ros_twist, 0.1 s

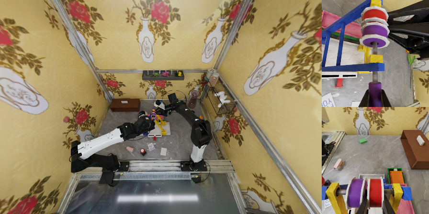R 349 -10 258, -1 90 -44, 100 1 0, 20. L 238 9 257, 63 -43 -65, 4 -82 58, 15. Camera -134 -53 893, 65 0 -76, 0 -100 -1

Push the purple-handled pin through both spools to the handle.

right_twist: {linear: {x: 0.006, y: -0.006, z: 0.009}, angular: {x: -0.02, y: -0.04, z: -0.03}}
right_gripper: {position: 0.000}
left_twist: {linear: {x: 0.000, y: 0.000, z: 0.000}, angular: {x: 0.00, y: 0.00, z: 0.00}}
left_gripper: {position: 0.000}
